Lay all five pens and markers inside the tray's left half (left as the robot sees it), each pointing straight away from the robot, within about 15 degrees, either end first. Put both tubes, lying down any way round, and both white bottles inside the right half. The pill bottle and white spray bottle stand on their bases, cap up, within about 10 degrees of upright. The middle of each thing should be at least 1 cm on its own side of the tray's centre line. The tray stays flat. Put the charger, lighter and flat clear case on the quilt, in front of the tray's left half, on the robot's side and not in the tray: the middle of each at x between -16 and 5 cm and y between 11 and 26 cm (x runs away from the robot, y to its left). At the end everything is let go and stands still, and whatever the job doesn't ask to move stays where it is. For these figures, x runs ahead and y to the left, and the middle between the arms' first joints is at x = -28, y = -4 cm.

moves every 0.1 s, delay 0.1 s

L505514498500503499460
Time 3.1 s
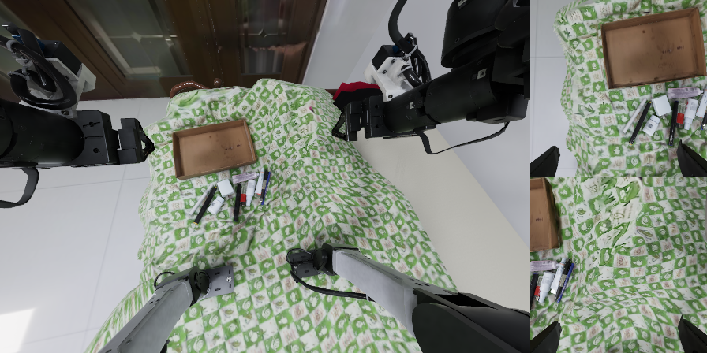C566 R555565308492588546599501516092 L440563290492588547599502513081

L510528495500506499460
L512526495501507499460
L514524496500511499469
L515527499498514499481
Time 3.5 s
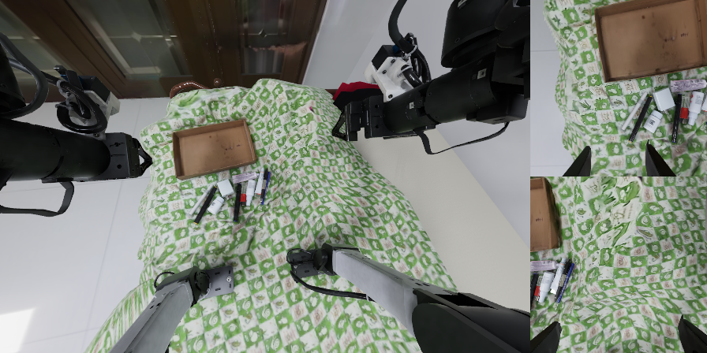C566 R555565308492588546599501516092 L441573288495589544600501510026

L515531500496516498500
L514534501495516498500
L513535502495516498500
L513537502493517498500
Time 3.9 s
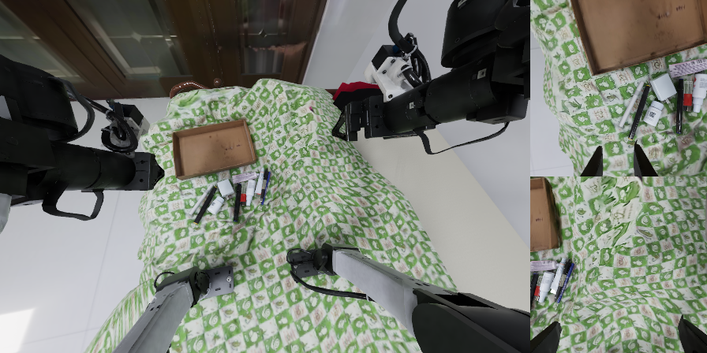C566 R555565308492588546599501516092 L444586287502593537600499496022

L512539501492517500500
L510541500492517501500
L508539498492516502500
L507539498492516503500
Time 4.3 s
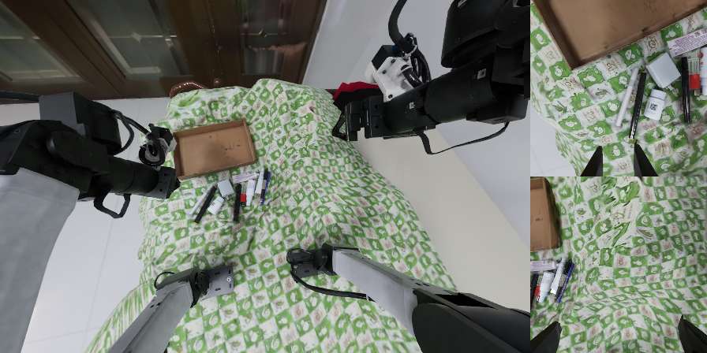C566 R555565308492588546599501516092 L447600286507596525598498481022

L508540499493516503500
L507539498492516503500
L506540498492516503500
L505538499493516504500
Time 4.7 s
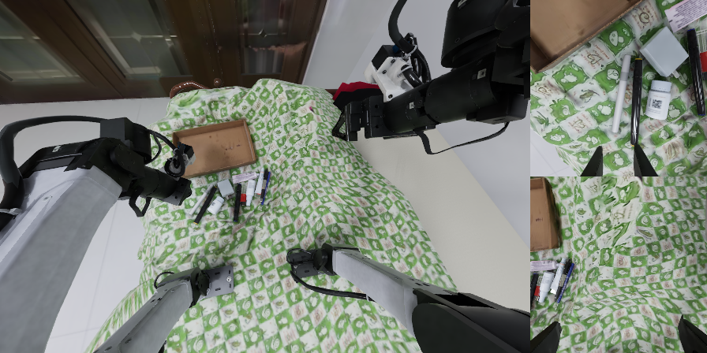C566 R555565308492588546599501516092 L450614285509598515594497467022

L505535499493515504500
L504526499495512503500
L501521502497507502500
L500518503499503502500
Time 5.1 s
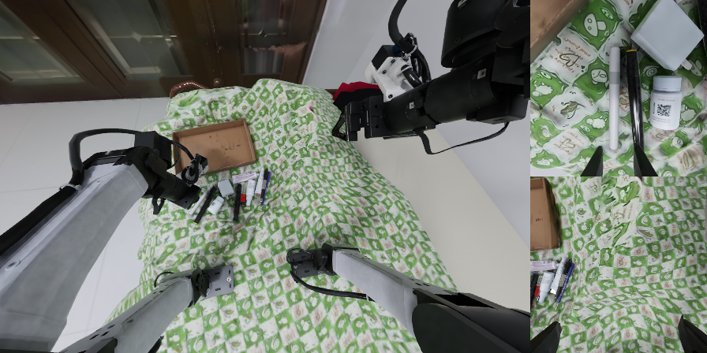C566 R555565308492588546599501516092 L451624284508599507590496456022

L500517503
L501514501
L501511502
L501510503500500500500
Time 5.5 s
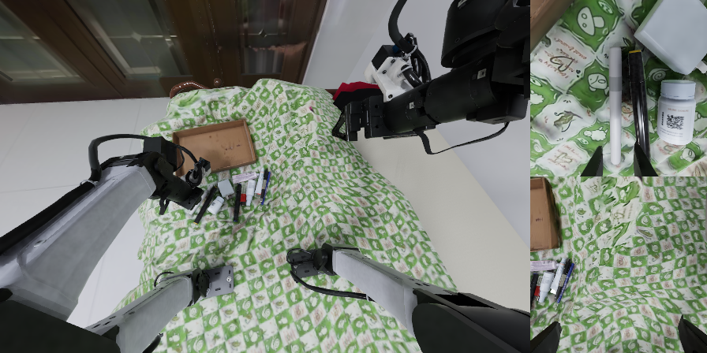C566 R555565308492588546599501516092 L451629284507600507590497456022

L501510503
L501510502
L501510502
L501507502
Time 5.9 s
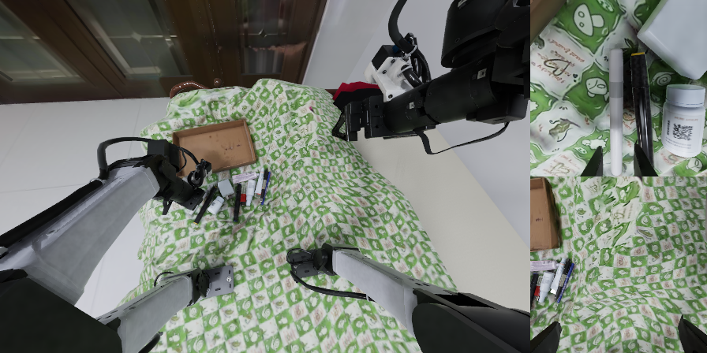C566 R555565308492588546599501516092 L451632285507600507590497456022

L501504501
L501502502
L501501502
L501501502
L501501503
L501501503
L501501503
L501501503
L500501503
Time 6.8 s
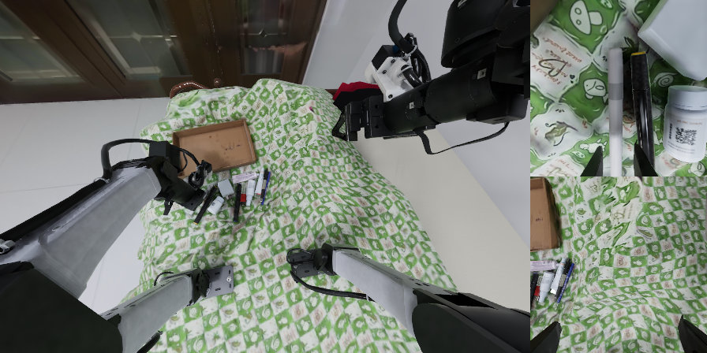C566 R555565308492589546599501516092 L451632285507600506590496456022

L501501502
hold
hold
L501507502
L501512503
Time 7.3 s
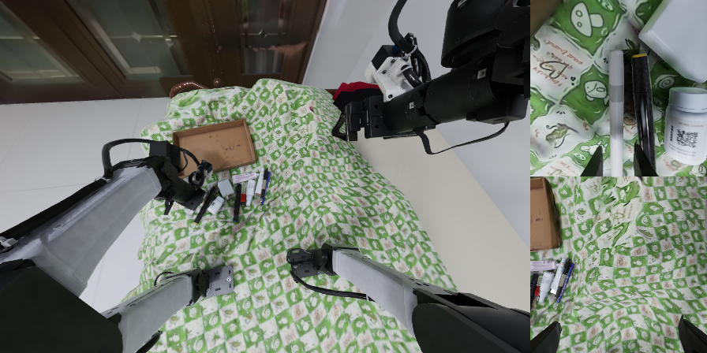C566 R555565308492589546599501516092 L451633286507599508589497455022

L501514501
L501512499
L501510500499499501500
L501509500
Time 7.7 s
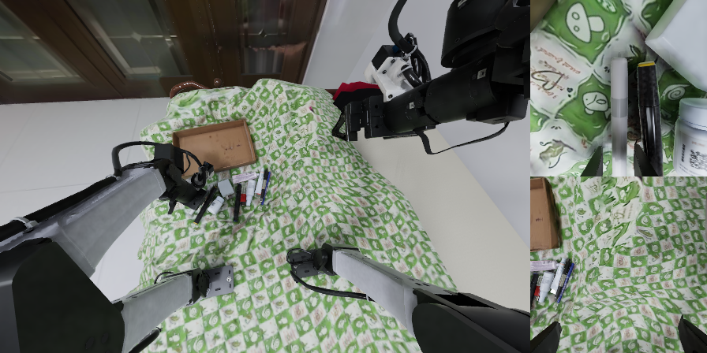C566 R555565308492589546599501516092 L451637286507600507589497455022

L501510500
L501512501
L501513501
L502513500
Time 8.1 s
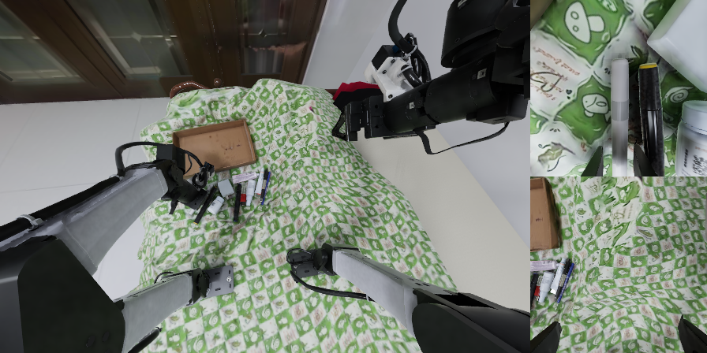C566 R555565308492589546599501516092 L451637286505600507590498456021

L502513500
L502512500
L502512500
L502512500
L502512500
L502512500
L502512500
L501506500499500500485
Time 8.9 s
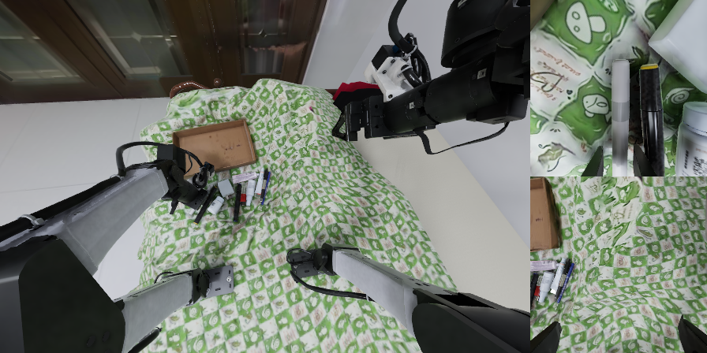C566 R555565308492589546599501516092 L451638287505600508590499456017

L500500500500500500485
L499494503502500500495
L498487509505500501500
L498472508505499501500
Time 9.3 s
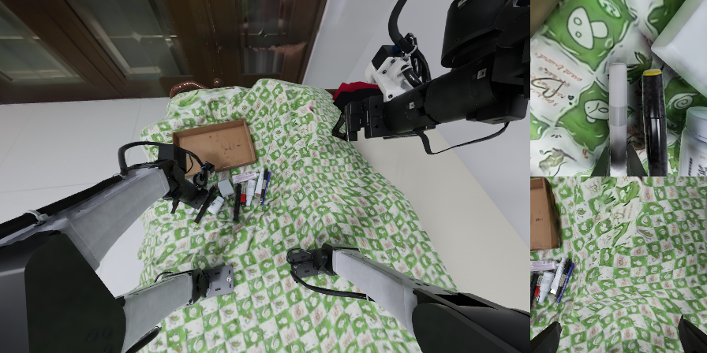C566 R555565308492589546599501516092 L451638287505600508590499456011

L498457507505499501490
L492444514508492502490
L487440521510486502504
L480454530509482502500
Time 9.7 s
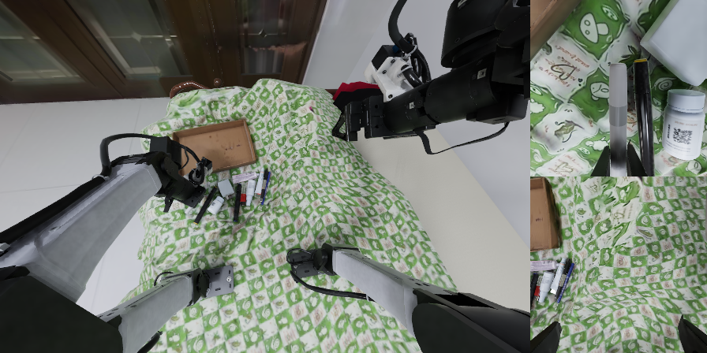C566 R555565308492589546599501516092 L451626288505600508591499459011

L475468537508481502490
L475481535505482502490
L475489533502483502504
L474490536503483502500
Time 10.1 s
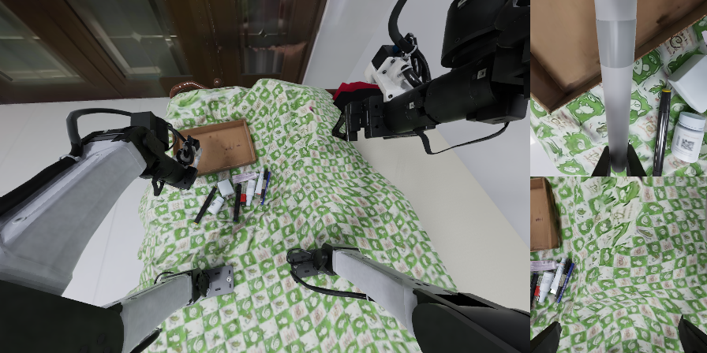C566 R555565308492589546599501516092 L445620299501599515596503473000

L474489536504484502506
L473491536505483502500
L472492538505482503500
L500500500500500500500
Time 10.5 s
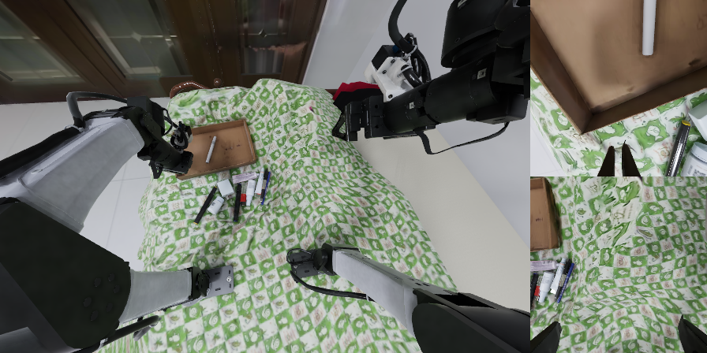C566 R555565308492589546599501516092 L439619310498599517599504487004

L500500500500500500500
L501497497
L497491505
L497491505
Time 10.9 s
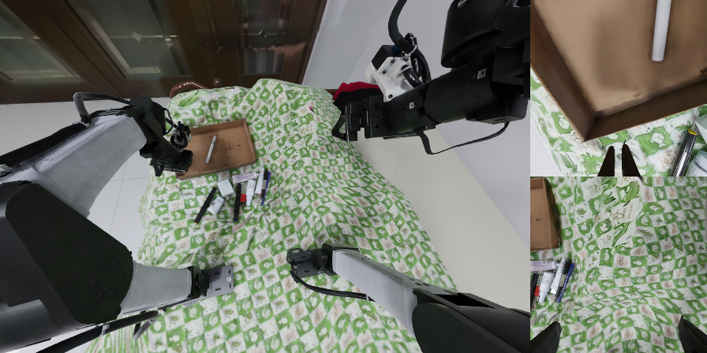C566 R555565308492589546599501516092 L439621309498599515599504488004

L498494504
L499498501501500500500
L500500499500500500500
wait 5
L505495513501500500521
L509491527502500500521
L509489530503500500510
L514492532502499498500
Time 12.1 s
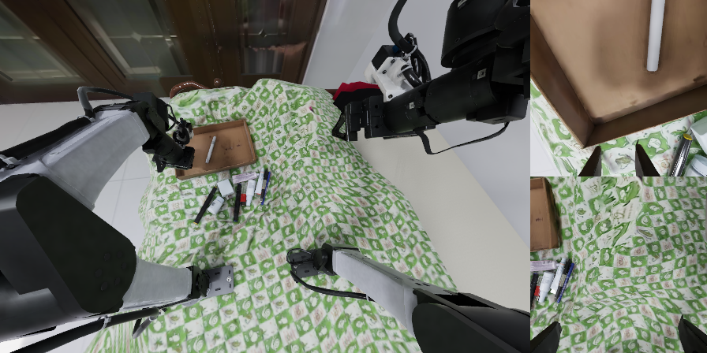C566 R555565308492589546599501516092 L441619315498599517599504486024

L519495532501499495500
L519498529501499495500
L521499531501499494500
L522499534501498493500
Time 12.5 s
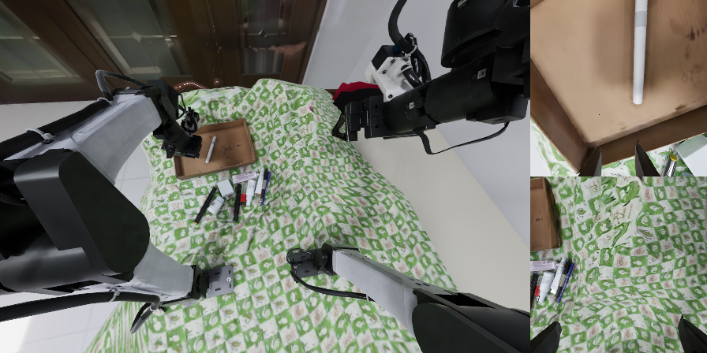C566 R555565308492589546599501516092 L447619325501599517599502485024

L520499532501498494500
L520505530500499494500
L519507529500499494500
L517508527501499494500
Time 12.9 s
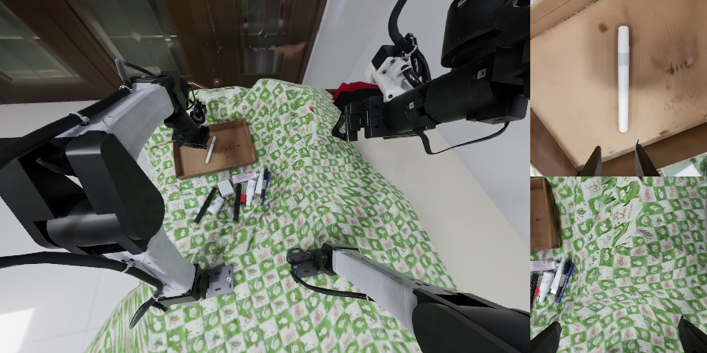C566 R555565308492589546599501516092 L451620334504598518599499485024

L512513517500499496500
L506514511500498498500
L502514510
L501514508500498500500
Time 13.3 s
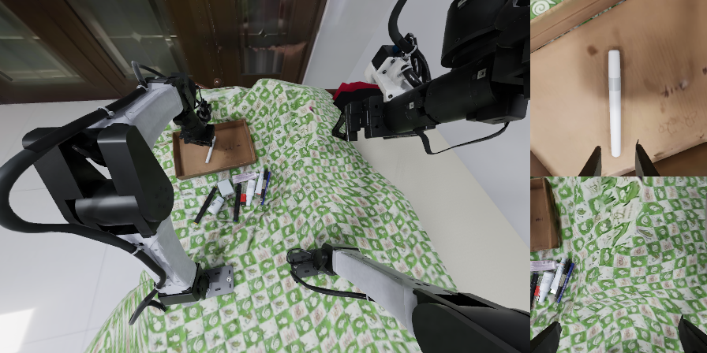C566 R555565308492589546599501516092 L453624337506598518599497485024

L501514505
L501515504
L501515503
L500516501498499501500
